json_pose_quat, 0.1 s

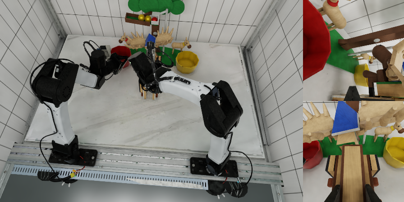R 409 -2 189, 87 -2 -50, -2 -100 1, 31. L 492 132 117, 77 -58 -26, 1 -40 92, 0. Camera -147 -41 847, 48 3 -88, 7 -100 1
{"right": {"position": [0.409, -0.002, 0.189], "rotation": [0.007, 0.866, -0.006, 0.500], "gripper": 0.031}, "left": {"position": [0.492, 0.132, 0.117], "rotation": [0.493, 0.757, 0.239, 0.355], "gripper": 0.000}}

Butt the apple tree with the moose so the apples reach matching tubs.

{"right": {"gripper": 0.000}, "left": {"position": [0.497, 0.128, 0.145], "rotation": [0.605, 0.632, 0.324, 0.361]}}
